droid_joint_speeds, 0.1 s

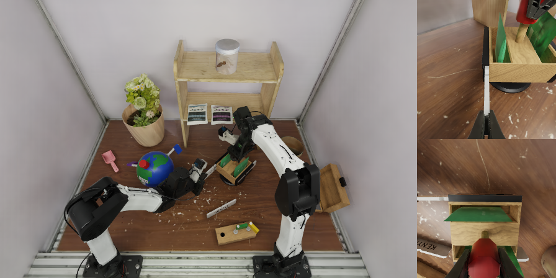R joints 18 109 103 -69 -7 -27, 386 -156 154, 16 18 -97, 72 -69 -1, 30. L joints -45 102 42 34 -2 -1, 332 -23 84, 65 -62 -44, -69 -72 0, 6. Camera -125 -42 883, 64 0 -77, 0 -100 0

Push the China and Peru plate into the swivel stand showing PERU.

[0.00, 0.00, 0.00, 0.00, 0.00, 0.00, 0.85, 0.00, 0.25, 0.31, -0.05, -0.01, 0.00, 1.00]
